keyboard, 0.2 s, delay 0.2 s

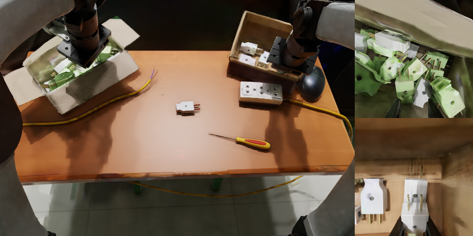R 286 519 421, 17 93 32, 91 -2 -42, 26. L -206 467 401, -24 95 22, 48 -9 87, 35. Camera 564, 1 89 46, 100 -1 0

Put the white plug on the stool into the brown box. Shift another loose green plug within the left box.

R> z11 L> x1
